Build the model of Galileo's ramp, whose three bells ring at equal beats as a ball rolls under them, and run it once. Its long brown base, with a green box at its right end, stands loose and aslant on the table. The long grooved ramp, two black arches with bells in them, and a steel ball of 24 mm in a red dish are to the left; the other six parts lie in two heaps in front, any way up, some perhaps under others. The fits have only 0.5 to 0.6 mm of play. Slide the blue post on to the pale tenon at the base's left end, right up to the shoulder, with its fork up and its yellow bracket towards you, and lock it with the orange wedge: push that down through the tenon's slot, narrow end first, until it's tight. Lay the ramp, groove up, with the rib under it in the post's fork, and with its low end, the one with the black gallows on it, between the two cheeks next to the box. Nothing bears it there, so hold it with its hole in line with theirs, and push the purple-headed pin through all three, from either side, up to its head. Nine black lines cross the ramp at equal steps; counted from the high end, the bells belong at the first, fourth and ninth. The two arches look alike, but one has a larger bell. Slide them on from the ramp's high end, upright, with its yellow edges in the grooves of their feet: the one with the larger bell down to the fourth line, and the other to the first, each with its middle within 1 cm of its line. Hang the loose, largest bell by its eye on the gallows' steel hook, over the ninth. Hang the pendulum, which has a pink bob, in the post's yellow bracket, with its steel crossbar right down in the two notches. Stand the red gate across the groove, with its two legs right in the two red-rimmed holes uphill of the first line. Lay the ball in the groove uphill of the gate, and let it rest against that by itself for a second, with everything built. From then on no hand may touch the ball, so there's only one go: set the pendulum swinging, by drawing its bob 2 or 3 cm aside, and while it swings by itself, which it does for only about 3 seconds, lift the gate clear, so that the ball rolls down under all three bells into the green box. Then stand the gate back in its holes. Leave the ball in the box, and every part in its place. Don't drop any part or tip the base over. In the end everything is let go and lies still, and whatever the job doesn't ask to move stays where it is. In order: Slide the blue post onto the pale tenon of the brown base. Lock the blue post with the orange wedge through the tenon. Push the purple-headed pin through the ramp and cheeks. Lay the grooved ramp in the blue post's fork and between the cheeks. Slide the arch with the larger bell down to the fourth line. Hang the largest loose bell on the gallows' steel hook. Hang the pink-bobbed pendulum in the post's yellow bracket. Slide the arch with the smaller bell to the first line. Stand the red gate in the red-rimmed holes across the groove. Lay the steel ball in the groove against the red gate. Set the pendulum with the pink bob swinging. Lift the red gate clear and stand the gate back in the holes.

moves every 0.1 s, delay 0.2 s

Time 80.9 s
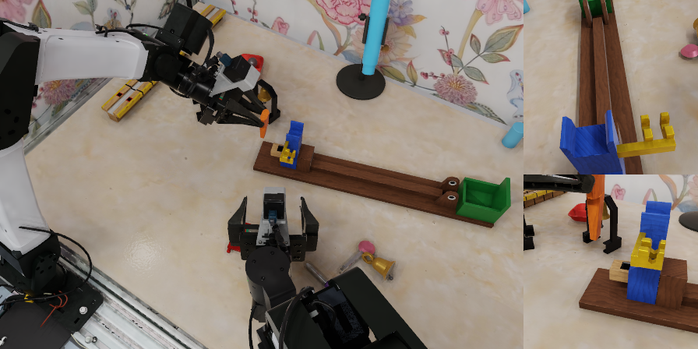C556 R503657344503513599600498497094 L501644378589537473467511406023

L514496502492499492490
L512496500497501493490
L511499497499502494490
L510502495499503496490
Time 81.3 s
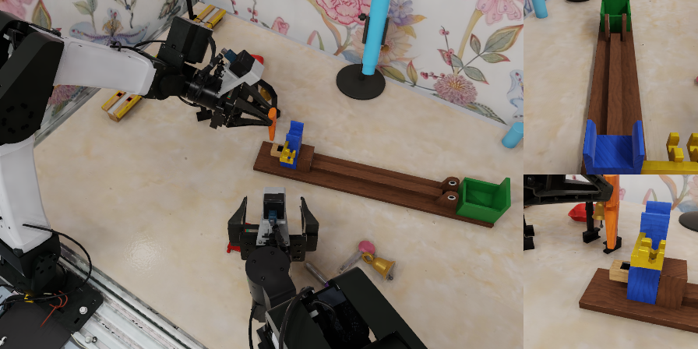C556 R503657344503513599600498497094 L504646380592530475473501404023

L509502494499503497490
L508502494499503497490
L507504494499503497490
L507505493499503497490
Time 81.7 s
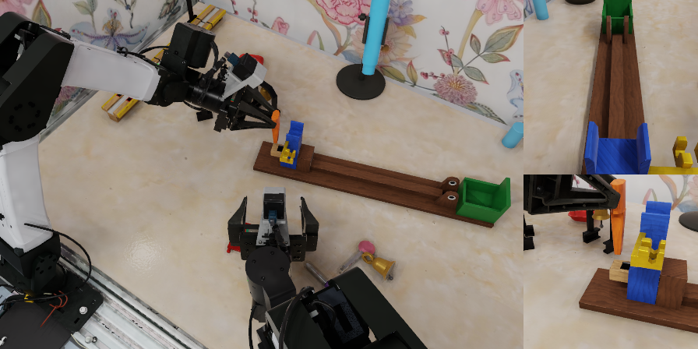C556 R503657344503513599600498497094 L505648380592529474473500404023

L507503494499503498490
L506499495500503497490
L506496496500503497490
L505496497500503497490
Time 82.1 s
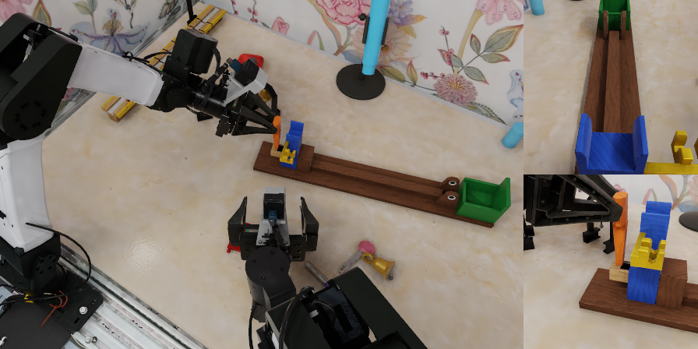C556 R503657344503513599600498497094 L506651379592529473473499404023

L505496497500503497490
L505496497500503497490
L505495497500503497490
L504495498500502498490
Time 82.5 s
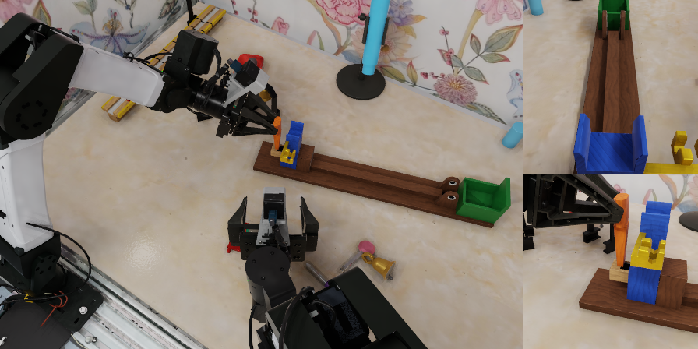C556 R503657344503513599600498497094 L506651379592529473472499404023

L503495499
L502495501
L501496502
L501497502
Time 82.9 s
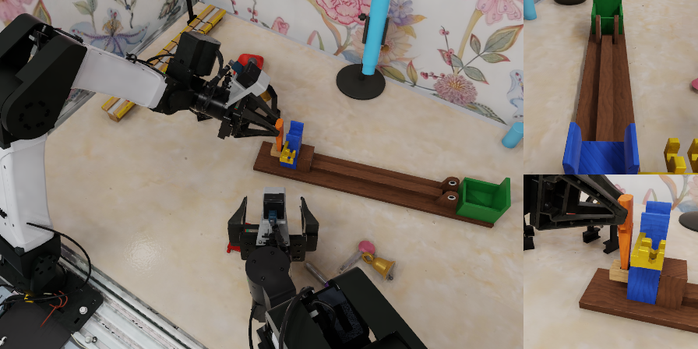C556 R503657344503513599600498497094 L507651378592527471470498405023

L501498501
hold
hold
hold
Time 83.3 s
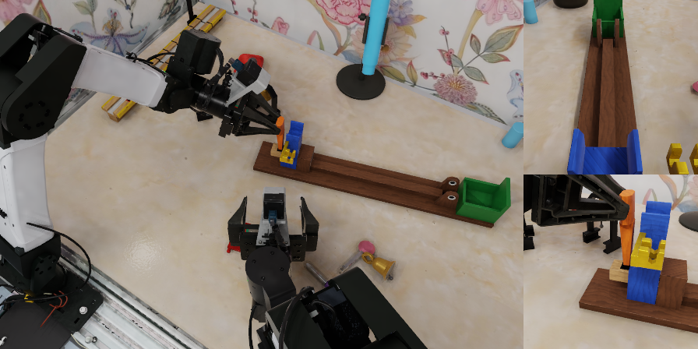C556 R503657344503513599600498497094 L507650378592527471470499405023

L500501501501500500490
L500501501502500499490
L500502500
L500503500
L500505500
L499506499
L499507499
L499508499
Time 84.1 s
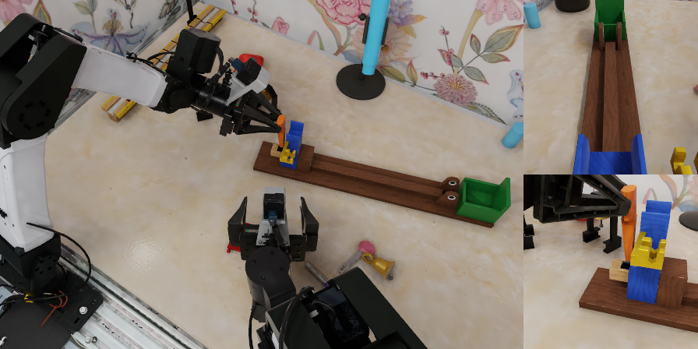C556 R503657344503513599600498497094 L507649378592526471470501405023

L499508499
L499509498
L498508498
L498509498
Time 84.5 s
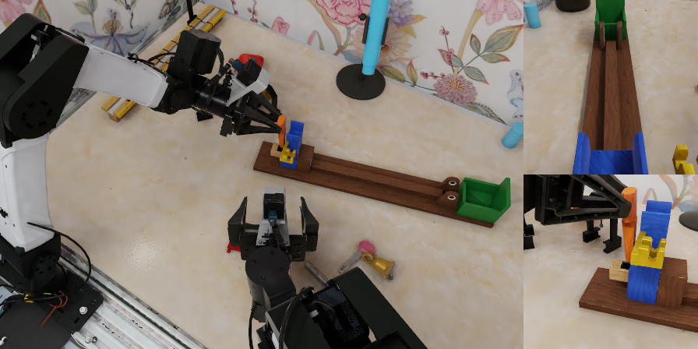C556 R503657344503513599600498497094 L508650379592526471470502405023

L498510498
L498510498
L498510498
L498510498
L498510498
L498509498
L499509498498499502490
L499509498498499503490
